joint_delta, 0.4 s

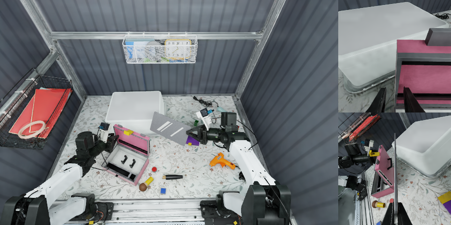R joints -1 69 48 -27 -65 -9, 274 -156 231, 30 91 -29, 73 -42 -55, 3. L joints -4 62 23 9 18 11, 323 228 131, 81 -38 -45, -42 -91 0, 24. Camera -133 -60 867, 64 0 -77, -2 -100 -1

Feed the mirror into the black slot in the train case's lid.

R468330394347527260497 L500500500500500500501
